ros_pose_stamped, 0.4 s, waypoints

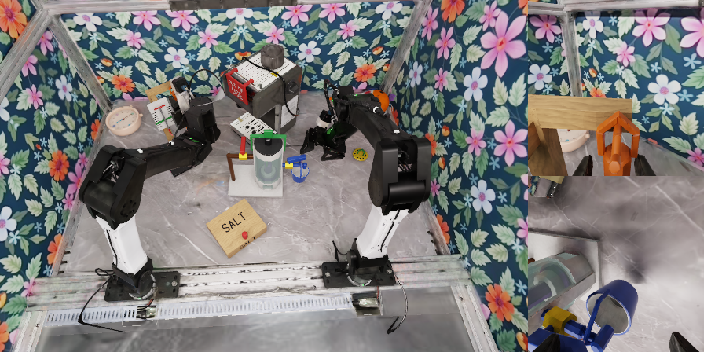R 344 -212 131, 7 45 -89, -7 -89 -45, 73. L 480 197 263, 81 58 0, 58 -81 -1, 29. Camera -188 -35 875, 53 -2 -85, -5 -100 -1
right_pose: {position: {x: 0.3435, y: -0.2120, z: 0.1308}, orientation: {x: -0.972, y: 0.040, z: -0.029, w: 0.231}}
right_gripper: {position: 0.0734}
left_pose: {position: {x: 0.4804, y: 0.1969, z: 0.2631}, orientation: {x: -0.674, y: -0.216, z: -0.672, w: 0.219}}
left_gripper: {position: 0.0289}

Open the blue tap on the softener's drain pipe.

right_pose: {position: {x: 0.3330, y: -0.2199, z: 0.1274}, orientation: {x: -0.976, y: 0.043, z: -0.012, w: 0.213}}
right_gripper: {position: 0.0742}
left_pose: {position: {x: 0.4804, y: 0.1972, z: 0.2631}, orientation: {x: -0.673, y: -0.216, z: -0.672, w: 0.219}}
left_gripper: {position: 0.0302}
